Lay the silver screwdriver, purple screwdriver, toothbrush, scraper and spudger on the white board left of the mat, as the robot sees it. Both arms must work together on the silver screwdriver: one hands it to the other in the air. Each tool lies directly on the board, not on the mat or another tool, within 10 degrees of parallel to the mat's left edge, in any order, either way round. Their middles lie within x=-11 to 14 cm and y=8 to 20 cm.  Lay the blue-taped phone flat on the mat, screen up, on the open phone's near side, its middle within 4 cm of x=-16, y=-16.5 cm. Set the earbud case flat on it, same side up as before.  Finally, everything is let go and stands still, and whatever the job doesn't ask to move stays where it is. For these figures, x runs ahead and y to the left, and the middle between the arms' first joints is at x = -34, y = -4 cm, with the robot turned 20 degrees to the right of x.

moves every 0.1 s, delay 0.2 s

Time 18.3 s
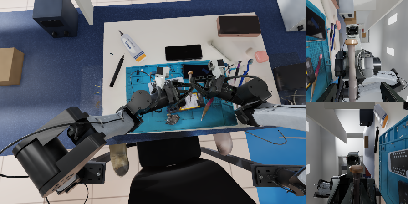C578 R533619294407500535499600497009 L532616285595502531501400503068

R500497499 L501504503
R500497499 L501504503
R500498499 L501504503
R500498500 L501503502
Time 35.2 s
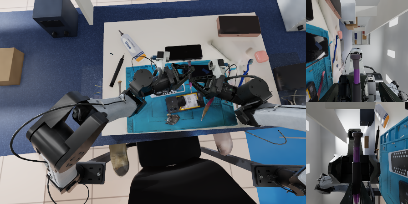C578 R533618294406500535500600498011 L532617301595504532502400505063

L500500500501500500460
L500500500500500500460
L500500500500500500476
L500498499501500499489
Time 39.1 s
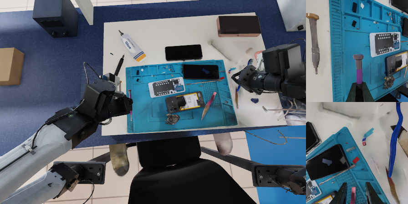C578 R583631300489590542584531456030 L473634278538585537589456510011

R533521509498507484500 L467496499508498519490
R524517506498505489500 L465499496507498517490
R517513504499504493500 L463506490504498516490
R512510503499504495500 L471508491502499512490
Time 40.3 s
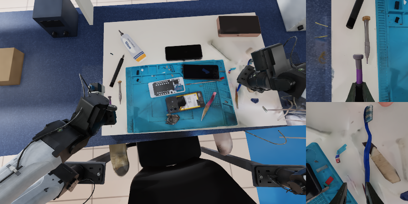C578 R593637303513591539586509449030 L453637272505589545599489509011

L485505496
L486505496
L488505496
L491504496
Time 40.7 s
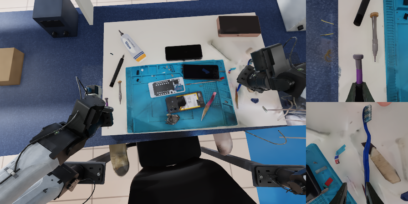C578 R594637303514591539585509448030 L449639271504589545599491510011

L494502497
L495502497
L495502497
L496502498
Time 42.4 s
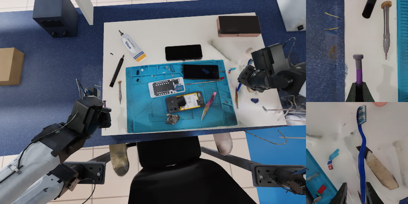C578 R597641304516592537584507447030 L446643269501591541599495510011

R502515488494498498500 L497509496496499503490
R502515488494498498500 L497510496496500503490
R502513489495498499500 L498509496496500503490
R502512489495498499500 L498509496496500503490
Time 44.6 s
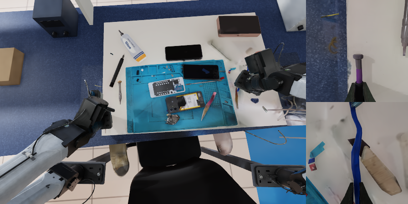C578 R598647301518594530585501448010 L444649266495595532599502511023

R500497498500500501491 L500490501504499498500
R500493498501500501491 L501484501506499497500
R499478498505500502491 L501470502512499495500
R499462498509500503491 L500462500515499494500
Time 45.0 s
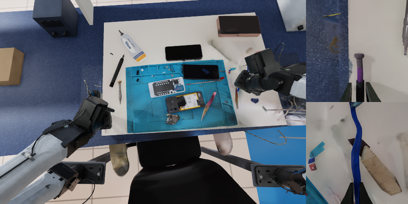C578 R598647301518594530585501448010 L444647267496594534599500511023

R488458501510499506491 L510467504512499495500
R477457506512498509491 L519478508506499496500
R470464506511497516491 L526486512501499495500
R463467503510495521491 L531481519503499492500
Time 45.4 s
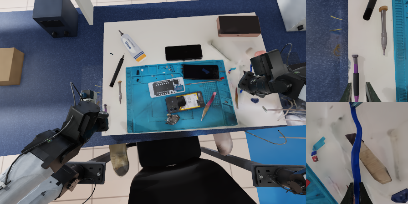C578 R597641298514593533586506449010 L446639266500590544599495509023

R461467503510494525491 L534479521503499489500
R459465502510493527491 L537480520503500487500
R458465501510492528491 L539480520502501483506
R458465500510492529491 L541480519502502480506
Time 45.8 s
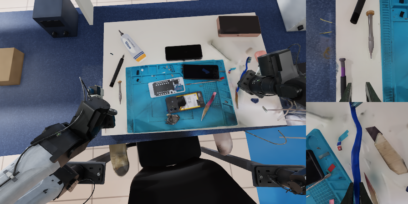C578 R590638298496592538585523453010 L453637270503589545599492509023

R459465499509492529491 L542481518501503477507
R460465497508492529491 L542481517500503476500
R461464497508492529491 L543481515499504473506
R461464496508492529491 L542481516499505471500
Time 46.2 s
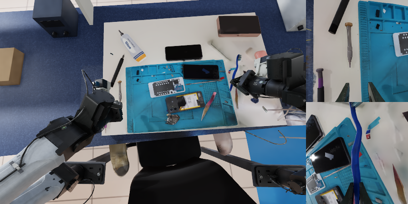C578 R579633298469584544578549462010 L463634276518587546597476508031

R461463495508491529491 L541481516498505470506
R462463494507491528491 L540482514497506470505
R462463494506491528491 L540483512497506469507
R462462493506491529491 L539483511497507469505
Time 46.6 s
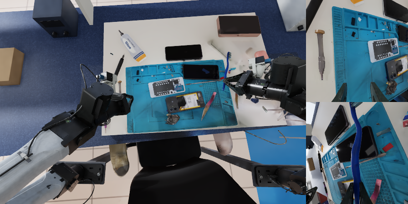C578 R569629297444568547564572472010 L474630282540578547588452504039

R461465491505490528491 L537487508495508470506
R461472488503489527491 L535492504493508471500
R461480487501489526491 L534494503493508472507
R462485486499489526491 L533495502492508472505
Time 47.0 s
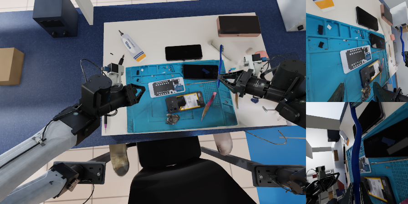C578 R559620298424543549542590486010 L486625289564560547569428499047

R462488487498489525491 L531497502491508473506
R462490488498490524491 L530498501491509474500
R463496490497492519491 L530497501491509476506
R464501492496493515491 L531496502491509477500
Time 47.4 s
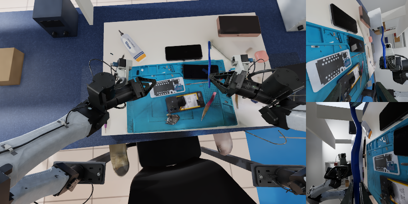C578 R548616296411515542515599498010 L497622294581538544545411494055

R465501497496496510491 L534491505492508479505
R465495502499498507491 L536486508494508480500
R474484507503500506491 L537484508496508482500
R483478510506502506491 L537485508497507484500
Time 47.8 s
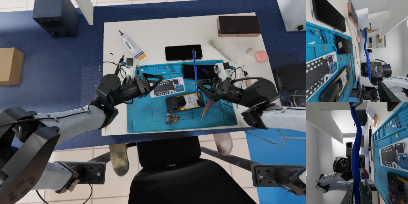C578 R538623292406507534504600491010 L505622297589521540523403498061

R490477512506503505491 L537487507497506488500
R491478511506503505491 L536487507498505490500
R491478510506502504491 L525487505499504492500
R491479509506502504491 L522489505500502494500
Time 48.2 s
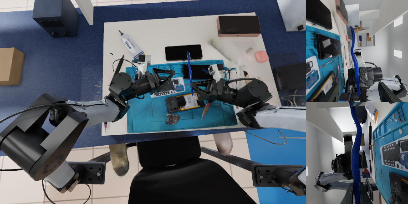C578 R535623291406506533503600491010 L517620300593508535509400500062

R493482507505501504491 L521491504500501496500
R496489504503501502491 L523491504501501496500
R498494502 L519492503501501497500
R499497500 L515494503
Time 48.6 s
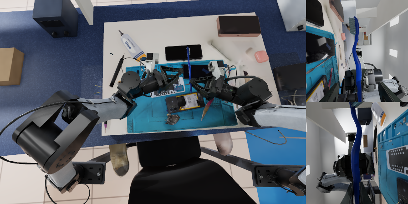C578 R533619294406502535500600495010 L523619301594504533504400500062

R500497500 L514495503
R500497500 L514494502
R500497500 L514495502
R500497500 L514495502
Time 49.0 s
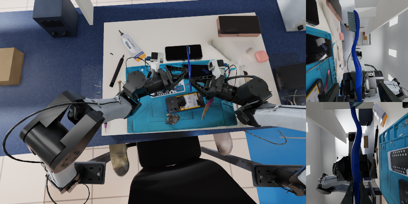C578 R533619294406501535500600495010 L527618301594503533504400500062

R500498500 L514495502
R500497500 L512495501
R500497500 L509495501
R500497500 L506495502
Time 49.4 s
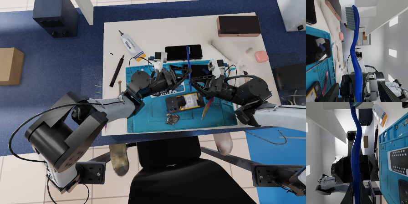C578 R532619294406502535500600495010 L530618301594503533504400500062

R500497500 L506495502
R500497500 L505495501
R500497499 L505495501
R500497499 L504497500
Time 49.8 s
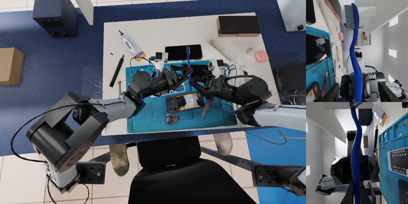C578 R532619294406502535500600495010 L531618301594503534503400500062

R501498499 L503498499
R501498499 L502499499
R500500499
hold
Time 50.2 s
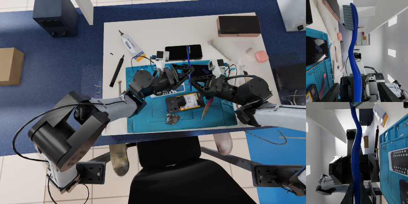C578 R532618294406501535500600495010 L532617302594502533502400500062

L501501499500501500460
L500501499500501500460
L500500499500501500460
L500499499500501500477
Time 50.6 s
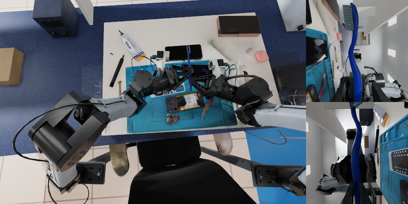C578 R532618294406501535499600496010 L532617302594502533502400500032

L500499499500501500489
L500499499500501500489
L500499499500501500489
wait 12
R501501500500500500517
R502501500500500500517
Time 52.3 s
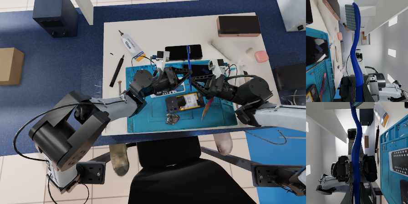C578 R532618294406501535499600496010 L532617302594503533503400500011

R504501500500500500513 L499498500
R507502500 L496498503
R517502501 L484498504501497499490
R527504501 L474499502501497500490
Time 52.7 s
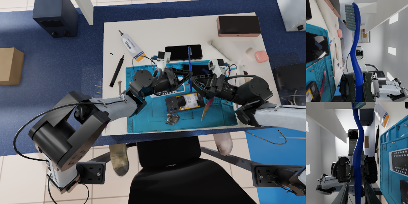C578 R532618294406501535499600496026 L533618300595503530503400501011

R534504504499500497500 L465503498500497502490
R537503506500500494500 L460501497501496504490
R535503505502499489500 L461496494503496506490
R534504503503498486500 L462496491505497508490
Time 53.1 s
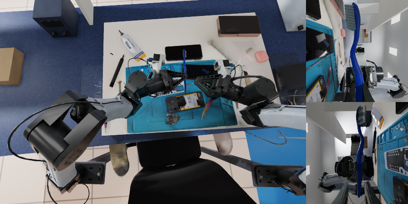C578 R539619295407503536501600495026 L527621299595506530505400503011

R533504503506497482500 L463500490506497512490
R534503504509497479500 L463503489506497515490
R533501507512496478505 L463504488507497519490
R531495513515495478505 L464502488509497521490
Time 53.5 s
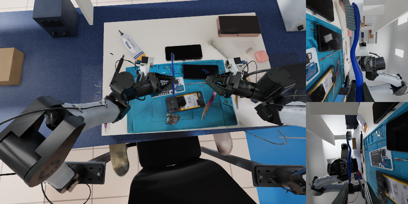C578 R551623296409523535520597489026 L516622296594516531515401505011

R530490518518495478500 L464501489511497523490
R530489520519495477500 L463503491512497525490
R531492522518496476500 L462505493512496526490
R533495525517497475500 L460507495513495527490
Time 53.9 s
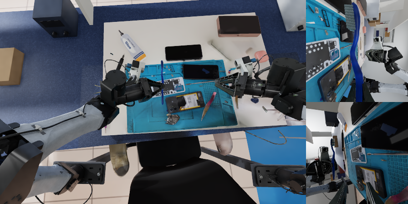C578 R563627295418549530549587492030 L504624289587540528540409506011

R535497526516498474505 L460509496513495528490
R536498525516499473505 L459511496512495529490
R537499525515499472500 L458512497511495530490
R539499525513500472500 L459511498512496530490
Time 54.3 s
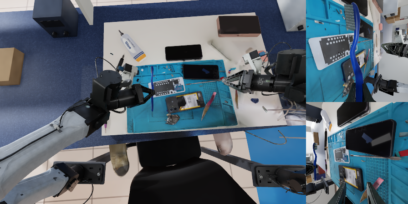C578 R571629297430565530568574500034 L496626284576558530560420504011

R540500525512500472500 L461509499512496530490
R541502524511500472500 L461507500512496530490
R541505523510501471505 L462506499512497530490
R542507522509501471505 L462505501512497530490
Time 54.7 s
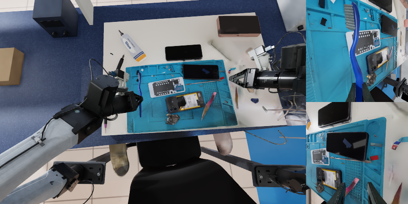C578 R580630300449579534585552509035 L484631279555577532580441504011

R542510521508502471500 L462504501511497529490
R543512519506502472500 L461505501510497527490
R543515518504503475500 L461504501510497524490
R542517517502503478500 L461506499510497522490
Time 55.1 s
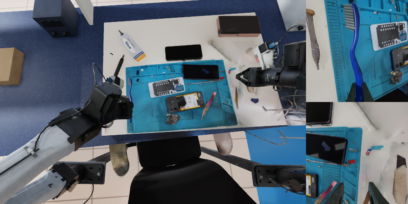C578 R589631304470586540595526515039 L474635275533588535593464502011

R533514514501503485500 L468507498507498518490
R528512513501503490500 L467512495505498516490
R525511512501503493500 L469513494504499514490
R524513511500503494500 L469513493504499513490
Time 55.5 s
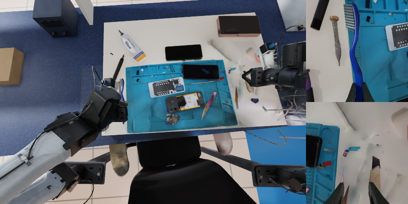C578 R598634306487589543599507516039 L466635274519590540598478502011

R519514507499503495500 L474510495503499511490
R514512504498502497500 L476509496503499510490
R510511503498503498500 L476509497503498509490
R509511502497503499500 L475510497503498509490
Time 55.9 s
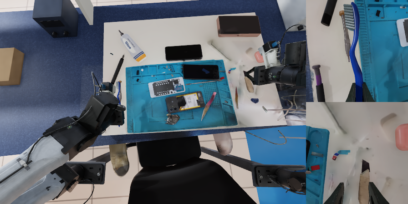C578 R603635309491589545599502516039 L462637272514590541599484501011

R509511502497503499500 L476509498503498508490
R509511502497503499500 L477509499503498507490
R507507502498503499500 L478508499503498507490
R503502502 L480507499503498507490
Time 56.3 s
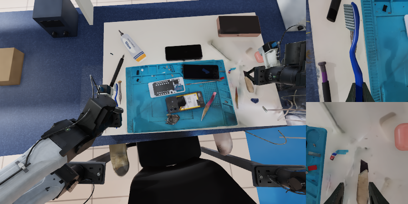C578 R604636309492589544599502516039 L459639270512590541599487501011

R501499503 L483506500503498507490
R501498503 L484505501503498506490
R500498502 L485505502503498506490
R500497502 L485505502503498506490
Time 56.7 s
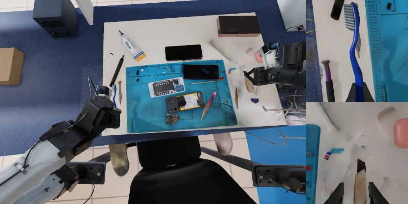C578 R605638309493590543599501514039 L457640269511591541599487501011

R500498502 L486505502503498506490
R500498501 L488503501502499505490
L492501502502499504490
L496500501
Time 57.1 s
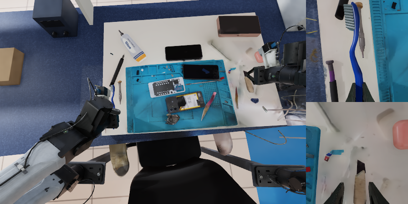C578 R605637309493590543599501514039 L455641270508590542600490501011

L498501500
hold
hold
hold
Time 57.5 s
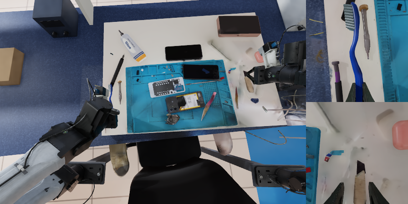C578 R605637309493590543599501514039 L453641270505590544600493502011

hold
R504509497498501500506 L501506498497500501490
R507516495496502500506 L500511496495500502490
R507518494495502499500 L500513496495500502490
R504520493495502499500 L499514495494500503490
R501519493495501499500 L499515495494500503490
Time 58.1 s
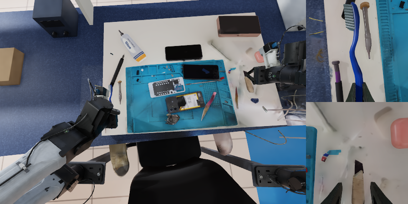C578 R607639309494591542599501512045 L453643270504591542600495502011

R501518493495500499500 L499515494494500503490
R501515494496500500500 L499511495495500502490
R500513494497500500500 L499510496495500502490
R500512494497500500500 L499511495495500502490
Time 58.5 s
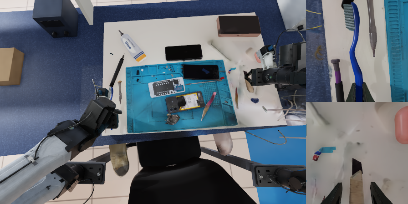C578 R607643308495592538599501511045 L452646269501592538600498502011

R500512494497500500500 L500510496495500502490
R500512494497499500500 L500509496496500501490
R500512494497499500500 L500508496496500501490
R500511494497499500500 L500508496496500501490
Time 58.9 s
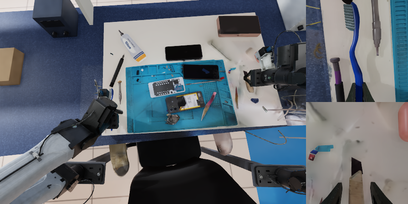C578 R607645308495593537599501511045 L452648268499593536600500502011

R500511494497499500500 L500508496496500501490
R499509494 L500507497497500501490
R499508495 L501505497
R499508495 L501505498
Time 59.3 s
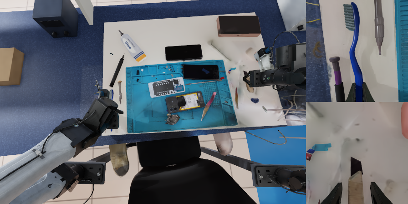C578 R608646308496593536599501510045 L451649267498594534600501502011

R499508495 L501504498
R499507495 L501504498
R499506495 L501503498
R499505496 L501502499
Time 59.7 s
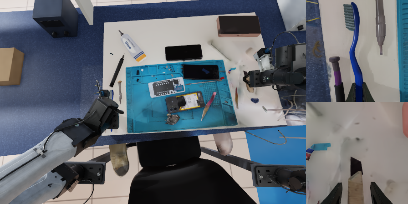C578 R608647307496594535599501510045 L451649267498594534600501502011

R499505496 L501502499
R500505495 L501502499
R500503496 L501502499
R500503496 L501502499
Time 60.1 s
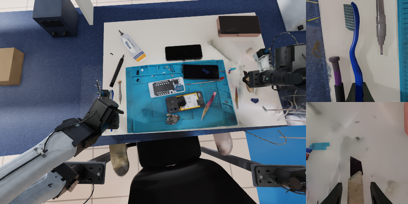C578 R608647307496594535599501510045 L451649267498594533600501502011

R500503496 L501502499
R500503496499500499460 L501502499499500500514
R500503496499500499460 L501501499499500500511
R501503496499500499479 L500500499499500499508
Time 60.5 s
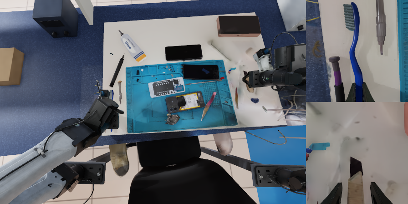C578 R608647307495593535599501511033 L451649267498594533600501502012

R501503496499500499479 L500499498
R501498496500500499479 L501492498502500498500
R500494496 L501486498504500497500
R501478496504500500490 L501472499509500495500
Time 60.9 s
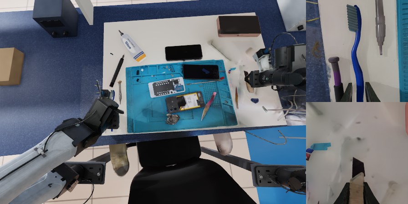C578 R607647307495593535599501511022 L451649267498594534600501502022

R501463497508500501490 L500461499514500493500
R490459497508500503490 L509466502511500493500
R478459502508500505490 L516476504506499496500
R470466500505501509490 L522486506501499496500
